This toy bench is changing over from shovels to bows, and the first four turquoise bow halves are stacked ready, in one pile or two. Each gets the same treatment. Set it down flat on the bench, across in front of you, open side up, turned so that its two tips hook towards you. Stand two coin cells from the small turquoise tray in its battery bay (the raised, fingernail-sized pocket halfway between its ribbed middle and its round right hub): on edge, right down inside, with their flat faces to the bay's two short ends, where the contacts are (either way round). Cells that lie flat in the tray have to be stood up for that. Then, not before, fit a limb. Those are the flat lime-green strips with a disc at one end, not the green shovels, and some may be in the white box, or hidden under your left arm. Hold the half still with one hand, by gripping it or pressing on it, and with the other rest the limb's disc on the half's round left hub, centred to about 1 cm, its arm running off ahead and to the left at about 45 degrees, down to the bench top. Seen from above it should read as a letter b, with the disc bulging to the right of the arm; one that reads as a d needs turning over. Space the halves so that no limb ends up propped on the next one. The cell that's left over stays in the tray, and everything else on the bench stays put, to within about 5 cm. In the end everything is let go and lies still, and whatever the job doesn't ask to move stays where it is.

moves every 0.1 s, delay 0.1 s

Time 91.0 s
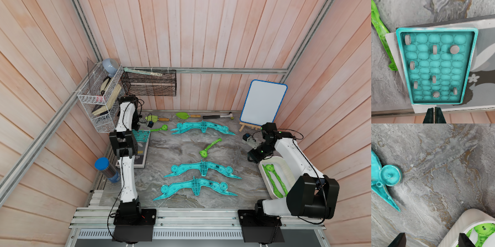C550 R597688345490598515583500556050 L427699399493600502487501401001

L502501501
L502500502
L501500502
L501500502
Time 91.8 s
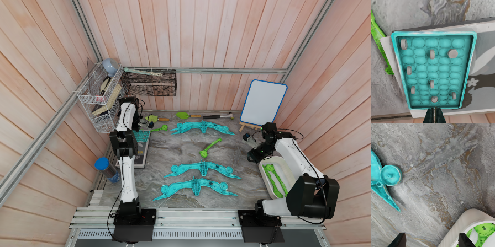C550 R597688345490598515583500556050 L427700400493600502487501401001

L500503500500500500520
L501507501500500500520
L501510501500500500511
L500508502
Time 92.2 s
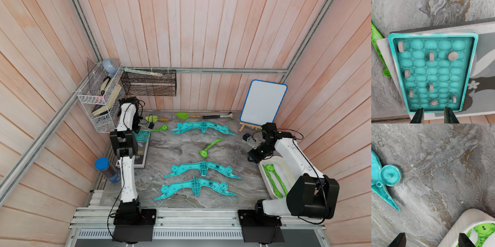C550 R597688345490598515583500556050 L428703399494600500487499401020

L500505503
L500503503
L500501504503501500500
L500497503503501500500
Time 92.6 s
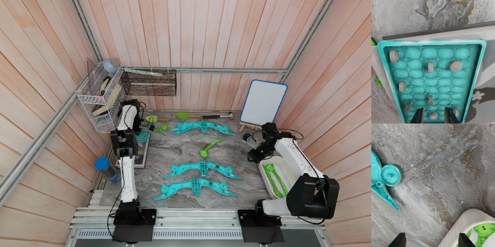C550 R597688345490598515583500556050 L428708399494600498487497401020

L500492504504501500500
L500490503503501500500
L500490502503501500500
L500489502
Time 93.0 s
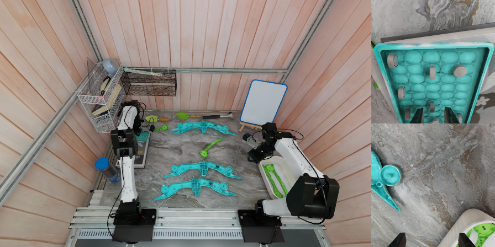C550 R597688345490598515583500556050 L428708399494600499487498401020

L500489501
L500489501
L500490501
L500495500
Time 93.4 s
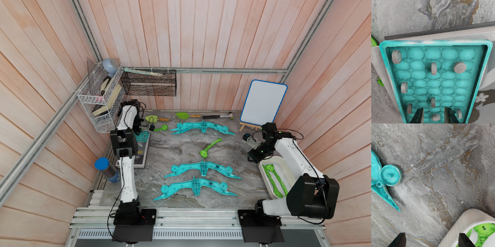C550 R597688345490598515583500556050 L428706400493600501487500401020

L500499500
hold
hold
hold
